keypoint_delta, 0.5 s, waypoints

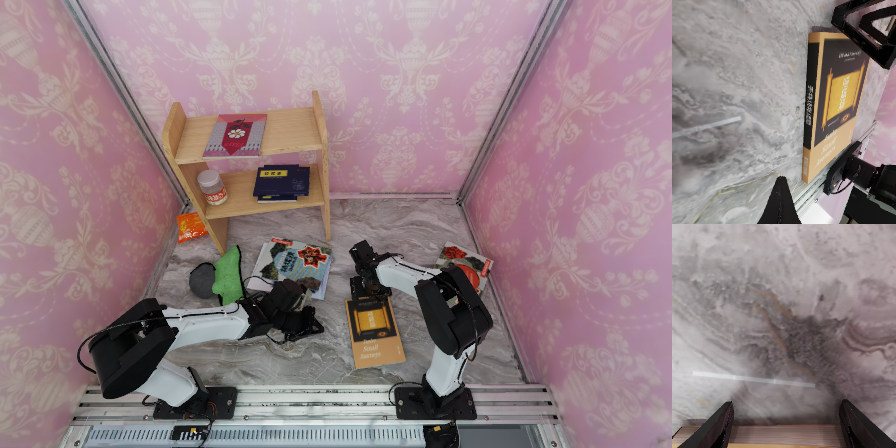R 99 871 430, -3 98 21, 99 0 12, 72. L -48 836 300, 70 72 5, 71 -70 7, 0. Camera 885, 0 77 64, 100 0 0

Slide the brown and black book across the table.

R505501483510507474510501476 L500500500500500500500500500
